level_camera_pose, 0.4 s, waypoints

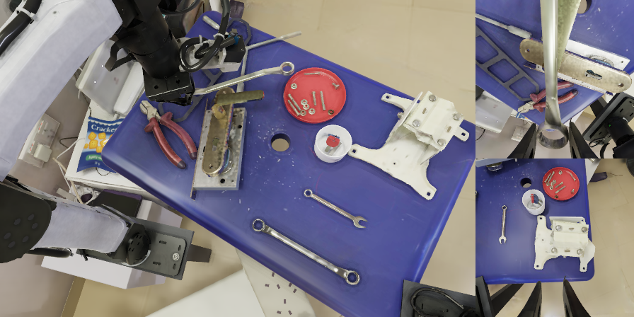R 318 445 169, -49 80 33, 54 -1 84, 20. L -141 477 274, 5 100 0, 21 -1 -98, 31. Camera 663, -10 95 31, 99 10 0
R579611292451580533554499584020 L465619318505600500521499402031

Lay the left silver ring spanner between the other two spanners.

R579612292450581532554500584020 L477617300508600498485500401025
